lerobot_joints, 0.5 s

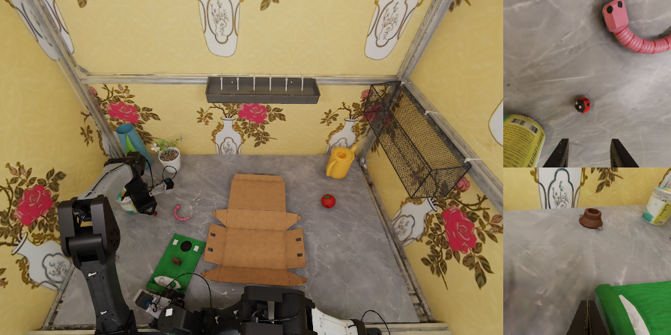R joints 85 134 73 43 25 -2, 123 273 45, 50 82 -30, 87 -47 17, 0. L joints 6 124 103 -68 0 60, 417 351 63, 1 -1 -100, -81 -59 0, 33. Camera -68 -16 845, 66 -2 -75, -2 -100 1
{"right_j1.pos": 84.7, "right_j2.pos": 134.4, "right_j3.pos": 72.8, "right_j4.pos": 42.6, "right_j5.pos": 25.3, "right_j6.pos": -1.7, "right_grip.pos": 0, "left_j1.pos": 6.2, "left_j2.pos": 123.7, "left_j3.pos": 102.7, "left_j4.pos": -68.3, "left_j5.pos": 0.4, "left_j6.pos": 60.4, "left_grip.pos": 38}

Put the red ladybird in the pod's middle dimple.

{"right_j1.pos": 84.7, "right_j2.pos": 134.4, "right_j3.pos": 72.8, "right_j4.pos": 42.6, "right_j5.pos": 25.3, "right_j6.pos": -1.7, "right_grip.pos": 0, "left_j1.pos": 5.7, "left_j2.pos": 125.2, "left_j3.pos": 104.1, "left_j4.pos": -67.7, "left_j5.pos": 0.0, "left_j6.pos": 60.0, "left_grip.pos": 39}
